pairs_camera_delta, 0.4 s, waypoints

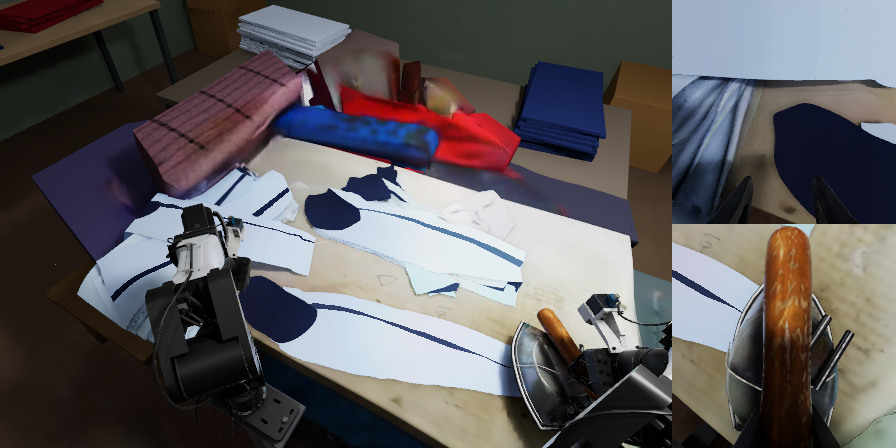R 418 249 651, -17 36 92, 98 2 17, 31. L -222 123 861, 7 33 94, 99 10 -10, 45. Camera 775, 0 -70 -72

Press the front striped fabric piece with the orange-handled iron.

R: position x=+51 y=+3 z=-3 rotation rx=+0.7 ry=+8.4 rz=-0.3 grip=-31 | L: position x=+0 y=+0 z=+0 grip=-1
